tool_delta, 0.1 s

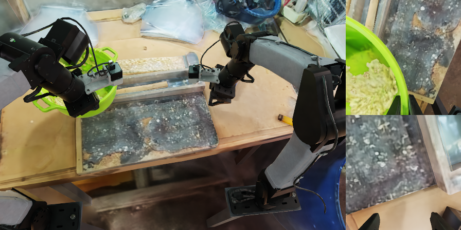R 160 652 436, -28 96 3, 13 1 99, 62. L -176 544 323, 23 95 19, 50 6 -86, 11. Camera 736, 4 88 48, 100 -5 0

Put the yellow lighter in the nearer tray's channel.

R426509472486500504501 L524559507497505521489
